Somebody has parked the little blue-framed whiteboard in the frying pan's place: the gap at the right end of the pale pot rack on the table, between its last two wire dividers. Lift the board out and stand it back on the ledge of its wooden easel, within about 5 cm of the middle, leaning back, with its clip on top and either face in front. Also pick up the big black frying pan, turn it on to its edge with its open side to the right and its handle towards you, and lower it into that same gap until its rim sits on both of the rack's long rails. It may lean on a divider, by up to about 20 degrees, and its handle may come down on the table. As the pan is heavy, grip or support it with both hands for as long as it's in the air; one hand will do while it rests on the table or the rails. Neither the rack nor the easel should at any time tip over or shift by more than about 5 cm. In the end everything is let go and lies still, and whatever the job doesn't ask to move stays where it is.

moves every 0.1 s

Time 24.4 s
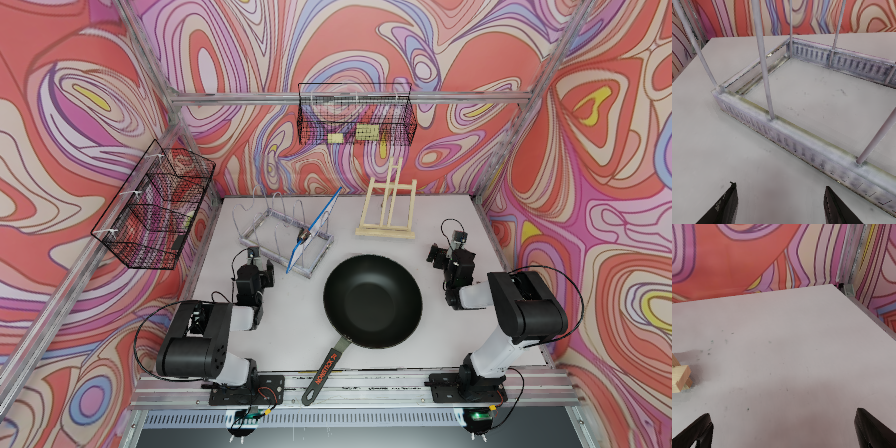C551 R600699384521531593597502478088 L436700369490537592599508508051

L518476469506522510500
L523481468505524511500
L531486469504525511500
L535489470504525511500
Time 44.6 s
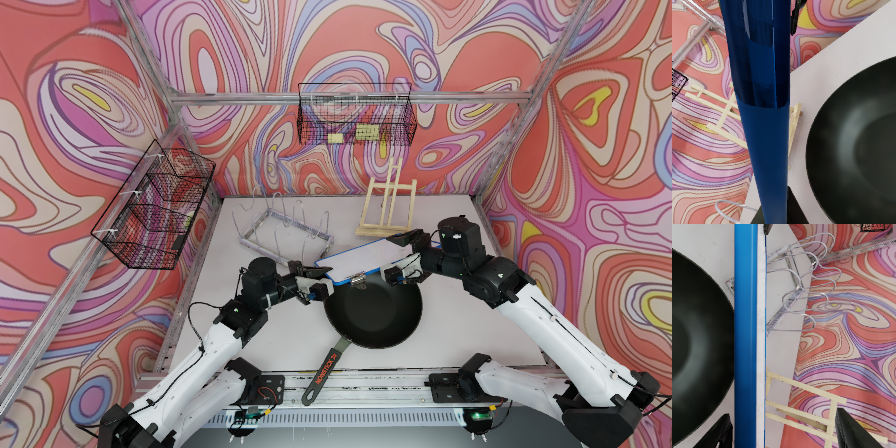C551 R535644343435554554479419555058 L498655336584521550519574436005

R509531493486502492478 L496478509506494493496
R509528492487501493487 L495478509506494493496
R509522492489501494460 L496478509506495493496
R508519493491501495460 L497479507505496493496
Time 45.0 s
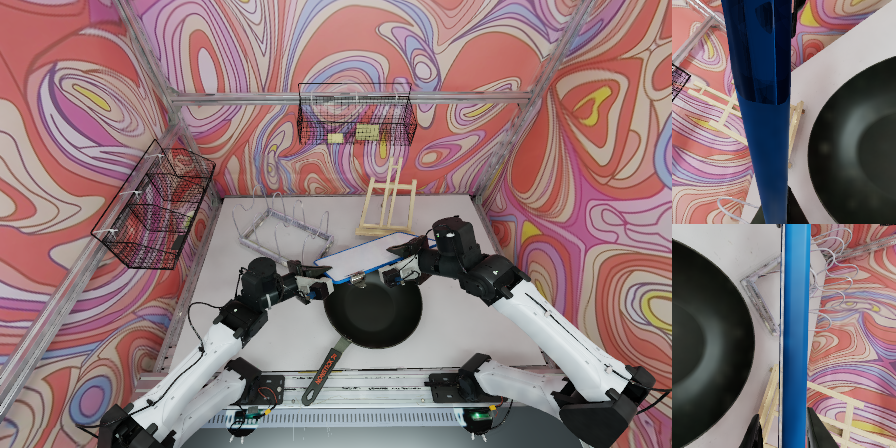C551 R535648342437559551476423560014 L497655336583521551520575437005

R508517493492502495475 L498479506506496493496
R507516494493501495500 L499479505505497493496
R507515495494501495500 L499479505504497492496
R507515495494501495500 L498479505504497492496
R507515495494501495498 L500490501501500496496
R507514495494501495498 L503501496498503499496
R507514495494501495498 L503501496498503499540
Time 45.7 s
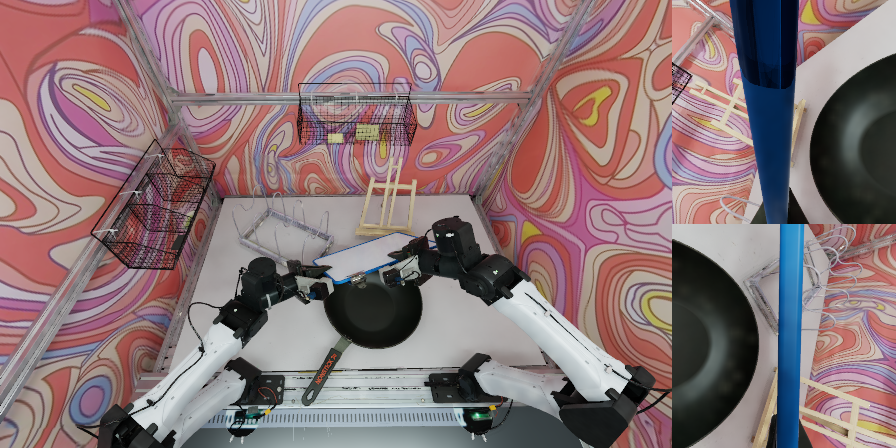C551 R535649342437560550476425561003 L497655336583521551519575437011

R507514495494501495498 L503500496499503499540
R507512496495501496498 L502500498499501499533
R506507497497501497498 L500500501499500500507
R505504498 L499501502
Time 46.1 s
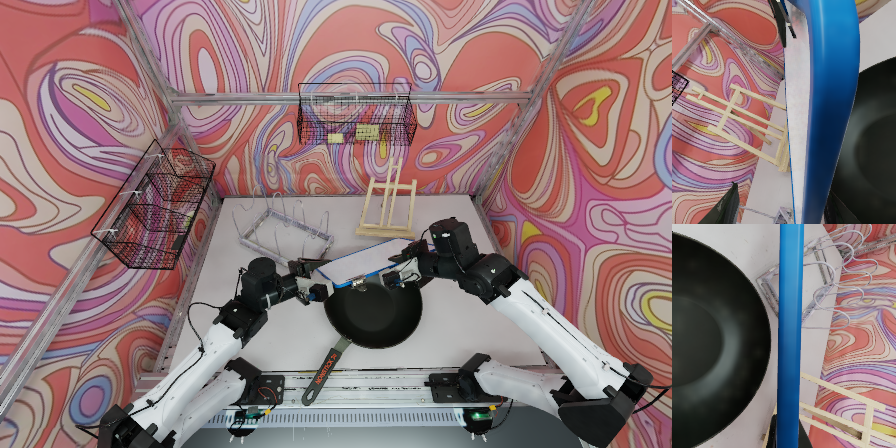C551 R536652341439564547474428564003 L498655335585521549518575436049

R504502499 L499501503
R504501500 L499501502
R503501500 L499501503
R503501500 L488499497
